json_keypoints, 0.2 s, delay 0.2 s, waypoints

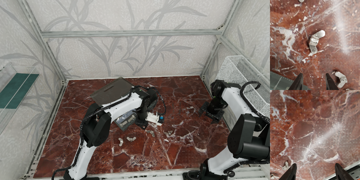R 266 -373 123, -1 2 -100, -70 -72 0, 59. L 271 -35 70, -13 -16 -98, -95 30 8, 33. Camera -120 36 816, 67 -3 -74, -5 -100 0
{"right": {"points": [267.5, -375.2, 242.7, 293.5, -345.1, 122.8, 238.3, -401.6, 122.7]}, "left": {"points": [286.9, -16.0, 187.3, 246.2, -26.7, 71.9, 296.7, -42.7, 67.8]}}

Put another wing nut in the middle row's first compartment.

{"right": {"points": [267.0, -376.2, 242.9, 293.6, -344.8, 123.3, 237.9, -402.0, 122.6]}, "left": {"points": [283.1, -34.3, 177.6, 241.3, -50.2, 63.0, 289.1, -74.1, 61.4]}}
